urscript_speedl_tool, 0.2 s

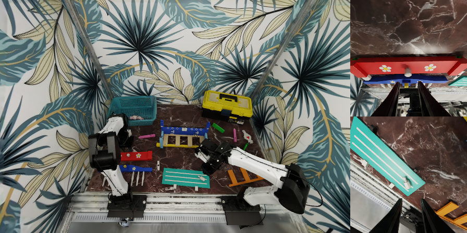R 194 789 259, -12 99 -2, 77 11 63, 40. L -281 818 389, 1 97 -25, 100 0 4, 38. Camera 893, 2 78 63, 100 -2 0

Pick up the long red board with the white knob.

speedl(in_tool([-0.028, -0.037, 0.047, -0.10, -0.14, -0.49]), a=5) # right
rq_move(144) # right
speedl(in_tool([0.000, 0.000, 0.000, 0.00, 0.00, 0.00]), a=5) # left
rq_move(152) # left
